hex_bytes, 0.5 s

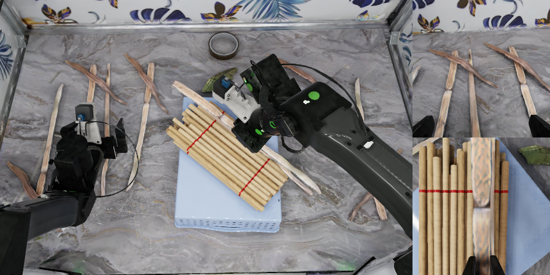R 72 654 312, -32 90 28, 66 0 75, 15. L -263 746 374, 0 36 93, 100 3 -2, 94. Camera 838, -1 91 41, 100 1 0

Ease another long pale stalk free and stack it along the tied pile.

7BC7DE8D8800800800FFF800800800800800800021
